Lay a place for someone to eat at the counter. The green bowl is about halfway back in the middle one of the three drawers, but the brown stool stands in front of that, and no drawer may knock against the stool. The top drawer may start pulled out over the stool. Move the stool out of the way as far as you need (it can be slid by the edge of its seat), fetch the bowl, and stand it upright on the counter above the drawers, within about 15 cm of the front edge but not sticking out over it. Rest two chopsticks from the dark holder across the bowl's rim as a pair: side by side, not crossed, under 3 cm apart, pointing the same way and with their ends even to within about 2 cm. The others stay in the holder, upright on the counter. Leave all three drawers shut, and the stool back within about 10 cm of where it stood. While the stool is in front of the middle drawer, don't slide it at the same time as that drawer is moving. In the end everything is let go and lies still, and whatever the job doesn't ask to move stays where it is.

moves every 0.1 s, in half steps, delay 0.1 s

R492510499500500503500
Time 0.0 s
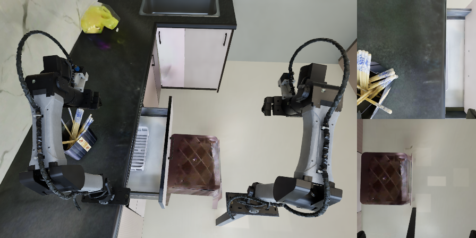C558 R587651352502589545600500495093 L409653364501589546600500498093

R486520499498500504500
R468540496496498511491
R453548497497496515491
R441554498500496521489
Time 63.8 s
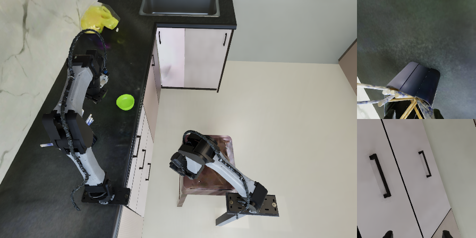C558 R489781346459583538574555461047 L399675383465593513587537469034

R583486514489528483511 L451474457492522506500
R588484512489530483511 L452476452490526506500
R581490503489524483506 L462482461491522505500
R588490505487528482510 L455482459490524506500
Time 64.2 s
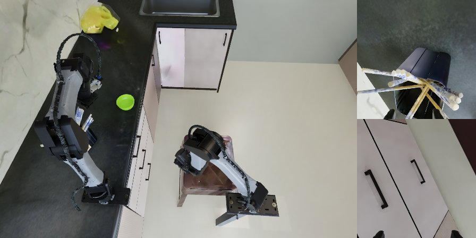C558 R499777349467586539570550449060 L389673374465593509583536458034

R590488505485528482510 L453486453485528504500
R581492500486524483505 L462488461488524505500
R589490503487528482510 L455488456487524503500
R595490501486528480510 L454490452484528503500
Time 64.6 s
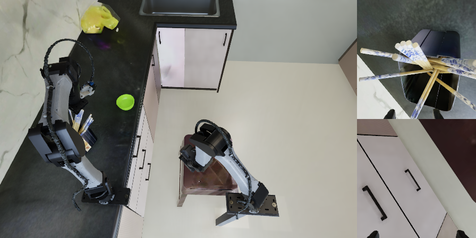C558 R506775351473588538566546441072 L383673368465593506580533450034

R586494493486524480506 L465492462487524503500
R590490498485526482510 L460492455484526503500
R594488497485528482510 L457494452480530501500
R583492490485524482506 L466494460486526502500
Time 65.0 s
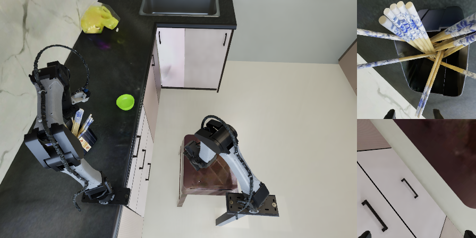C558 R514772354480591537561541433086 L376673360466594501574528439034

R576494488486520483505 L459498454482524500500
R562498484487516482505 L459502451479528500500
R554500481489512483500 L465500459483524501500
R546502480491510486500 L465502459483522501500
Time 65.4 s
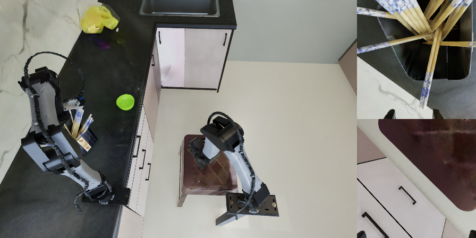C558 R520771355485592535557537427092 L370675353467594495569520430034

R541502481493508488500 L469500466486520502500
R539502481493508488500 L467500467486518502500
R536502483493508488500 L469500469487514503500
R534500484494508490500 L477500475488514505500
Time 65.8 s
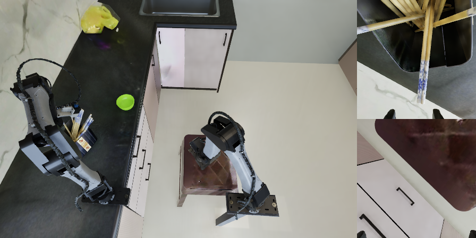C558 R522771355487593534557536426093 L365677347469594489564512424034

R528500487495506491500 L480500480490512506500
R519502489496504493500 L481498484492510506500
R509502495 L483496486494508505500
R503502497 L483494486495506507500
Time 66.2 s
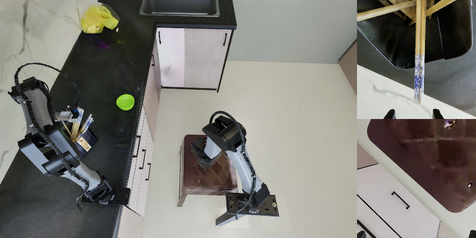C558 R525771353492594533556532423093 L362679343469594485560508421034

L484496484494506505500
L486496486494506505500
L488492489497504505500
L492490494498504507500
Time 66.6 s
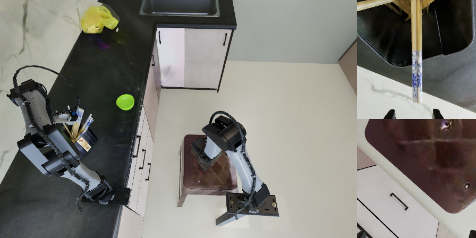C558 R526771353493594532556531423093 L361680342468593483559505419034

L495490497500504506500
L495488497500502506500
L496486498
L496486498
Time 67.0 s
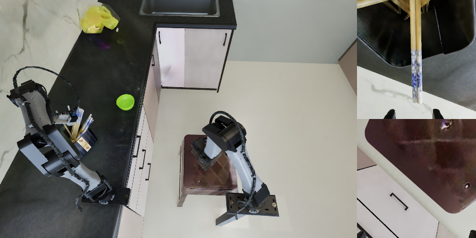C558 R526771353493594532556531423093 L360681341468593483558505419034

L496488498
L497490500
L498492501
L498494501
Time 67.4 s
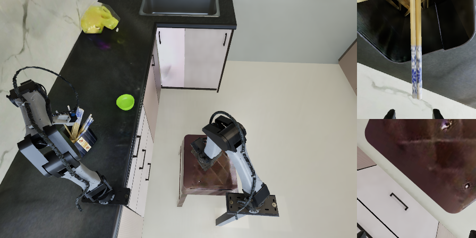C558 R526771353493594532556531423093 L360680341466592483558506419034

L500496503
L500496503
hold
hold
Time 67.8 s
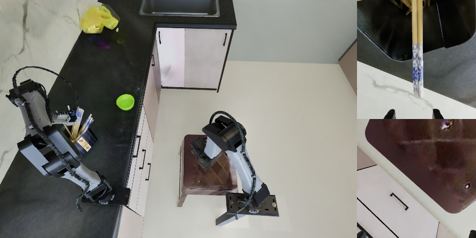C558 R526771353493594532556531423093 L360679341466592483558507419034

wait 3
L500506497497498497500
L498512494498496494500
L492522491494490490500
L487534488490486485500
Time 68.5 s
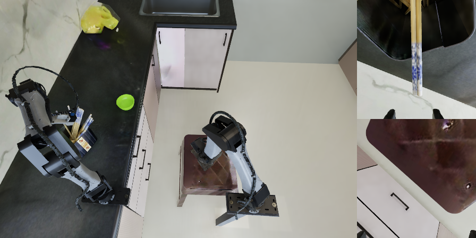C558 R526771353492594533556531423093 L359679340466592482558506419034

L483544489487482482500
L484550487486480480500
L487548488489480483500
L493542488490482485500
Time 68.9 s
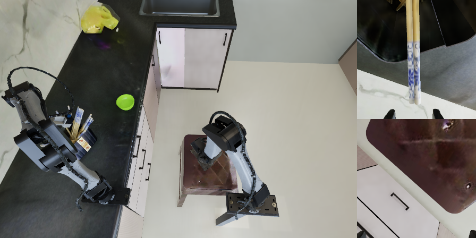C558 R526771353492594533556531423093 L356684338473593474564497423034

L497534490493486488500
L499530493494488490500
L500530494494488490500
L500530494492488491500
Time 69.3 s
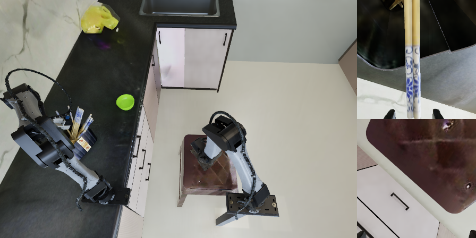C558 R526771353492594533556531423093 L355688337478593469568492427034

L499530493492488491500
L501530492492490491500
L501528492492492491500
L502522493495492491500
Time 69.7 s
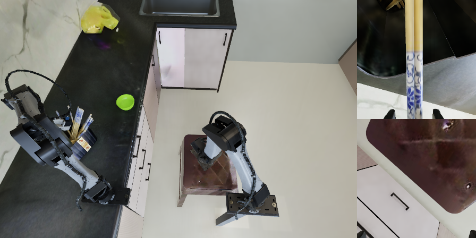C558 R526771353492594533556531423093 L354690336481592466570488430034

L503520495495494491500
L505516496496494493500
L505514496496496493500
L505514496496496493500
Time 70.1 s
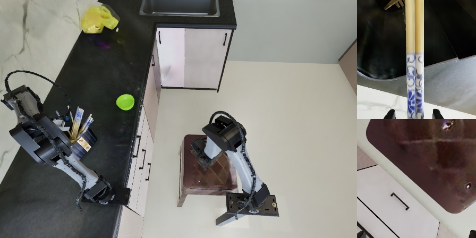C558 R526771353492594533556531423093 L354691336482592466570488430034

L506514498496496493500
L506514498498496494500
L506508498
L503504497
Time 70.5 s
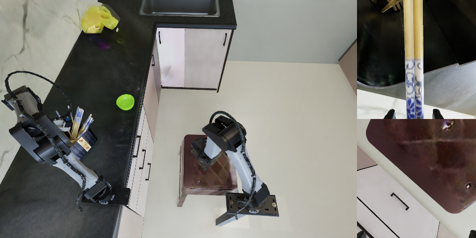C558 R526771353492594533556531423093 L354692336485592464571485431034

L502502496
hold
hold
hold
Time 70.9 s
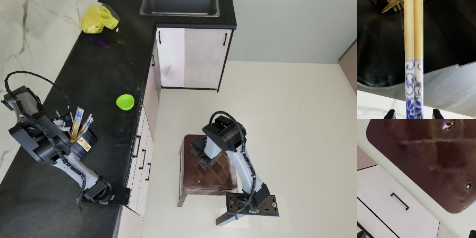C558 R526771353492594533556531423093 L354692336485592464572485432034

hold
L502502499498500501466
L502502499498500501466
L502500499500500500487
L502500499500500500491
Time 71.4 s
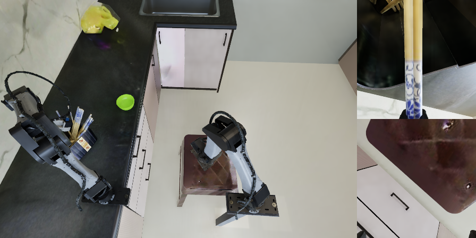C558 R526771353492594533556531423093 L354692336485592464572485432010

L502500499500500500491
L502500499500500500491
R510504502498502501500 L497494497500504500491
R521510506496504501500 L496488495500508500491
R543524511493510501500 L485472492505514503491
R563536512492512499500 L476456487510520505491
R576548509489512499500 L462440480515524508491
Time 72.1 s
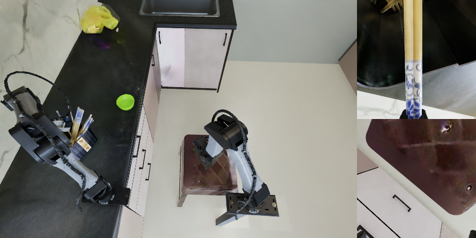C558 R529771355493594532551531420093 L354692335485592465570485430010

R578552505486512499500 L451430476519528513491
R573550509487510500500 L444424477520530514491
R569548510488510502500 L441420479521532516491
R570548509488508502500 L440418482523528518491
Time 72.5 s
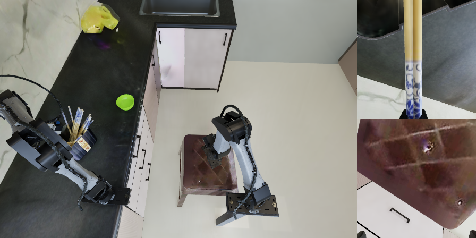C558 R542778358496596527542526413093 L348684329480594472565492424010

R572548505487508500500 L442420481524526519491
R571548503487508500500 L461424491527514517491
R569550502484508500500 L477430501531502515491
R570552496482508500500 L499436517535496510491
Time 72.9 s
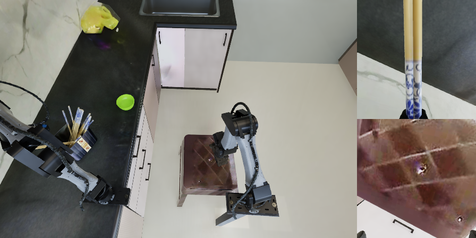C558 R554785363497597524533524409093 L341676323474595482561502421010

R573554491480508501500 L514442520538494507491
R575554487480508501500 L531448524541490502491
R572554483479508500500 L542450528544486500491
R570554483477508501500 L551458533544484497491
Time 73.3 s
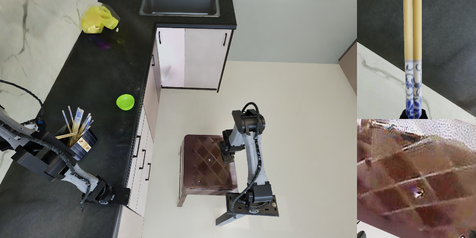C558 R566791367499598520524520405093 L344671325474596495564514424010

R567554483477508501500 L559466536545482494491
R570554480479510502500 L568476540545478491491
R569554476476510502500 L574482545545476488491
R567556475474510503500 L577486551542474488491
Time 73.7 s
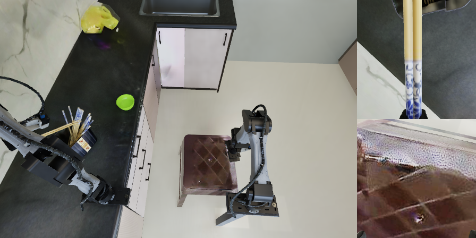C558 R578798371500599516515516402093 L354668328478597510572523435010

R565554474474510503500 L579486556539472488491
R563554473475510505500 L579490559535468486491
R561556470475510505500 L576492559534466484491
R557558468474510506500 L572494560532464486491
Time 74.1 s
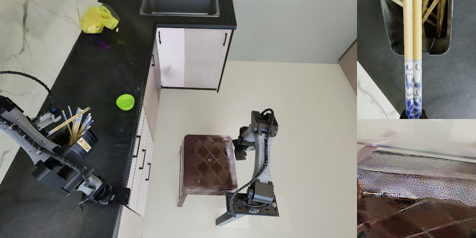C558 R591804375501599511506511401093 L368668334484597521581524447010

R551560467474510506500 L567494564531462487491
R537566466475508505500 L564494569528462490491
R526572462477506507500 L562496573527462488491
R507558455478502505500 L535492557523470493491
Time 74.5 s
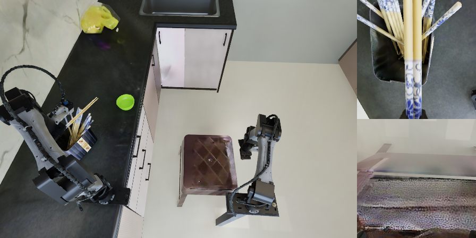C558 R602812378501600507498507400093 L381671341490596526590520461010

R496564451480500504500 L532492557522470495491
R493570454483498504500 L536494561520470496491
R493560464487498503500 L531492555519476497491
R489566462487498503500 L533494561519476497491
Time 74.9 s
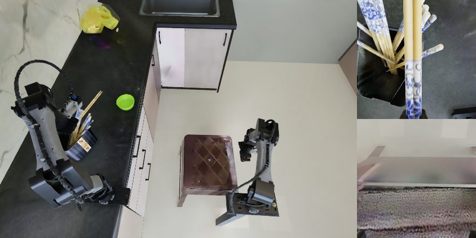C558 R603821378500600503497503400093 L390673348493596528594516471010

R485572460487498503500 L533498567519474497491
R487562469488498502500 L527496561517480499491
R469552463488498502500 L530504566516480497491
R455540462487496503500 L531508574515480496491
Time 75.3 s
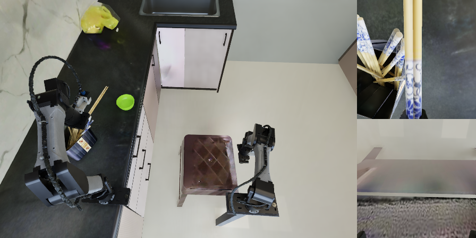C558 R603830377500600503496503400093 L398675354494595529597513479010

R460530471490498501500 L524506566516482497491
R445522478490496501500 L531508574516484497491
R435516476490496501500 L532510578517484496491
R445514475490498501500 L525506573516486497491
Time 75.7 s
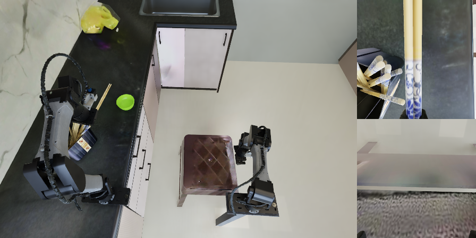C558 R597832377499600501499501400093 L404679360495596529599509486010

R440514472490498501500 L529514578517488496491
R426514468490496503500 L528516583517488496491
R429514468491494505500 L525510573517490496491
R413512468491494508500 L526518580517492496491
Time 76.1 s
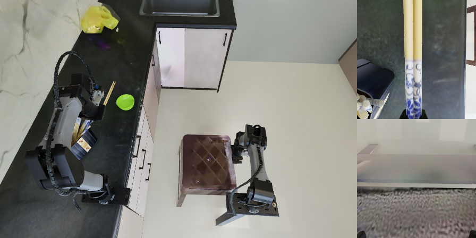C558 R592832378503600501498502400093 L410684367497596529599507490010

R407510471491494511500 L527522585517490496491
R425510469489494509500 L523516577517494496491
R420508473489494509500 L524524582517494496491
R417508473489494509500 L524526584520494496491
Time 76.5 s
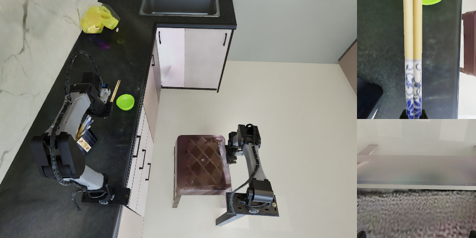C558 R583833378503600502501502400093 L414689375498596529600504494010

R429508471489496509500 L522518576519496497491
R434508472489496509500 L522526578517498496491
R444508471489496509500 L521530584517498496491
R457508471491498508500 L518522574517498496491
